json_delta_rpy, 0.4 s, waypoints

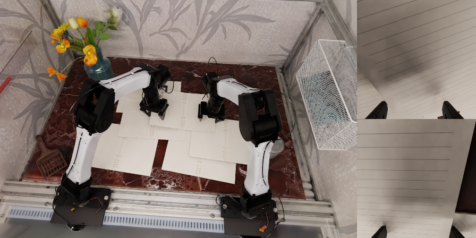R 370 -161 19, 0 8 -100, -2 -100 -8, 68. L 358 73 44, -10 -9 -99, -29 -95 11, 62. Camera -162 -43 860, 53 2 -85, 6 -100 2

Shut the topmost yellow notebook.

{"right": {"position": {"x": -1.7, "y": 12.5, "z": -9.0}, "rotation": {"roll": 1.9, "pitch": 1.0, "yaw": 1.0}, "grip": 0.70}, "left": {"position": {"x": -0.4, "y": -15.7, "z": 15.2}, "rotation": {"roll": -3.5, "pitch": -1.1, "yaw": -1.0}}}
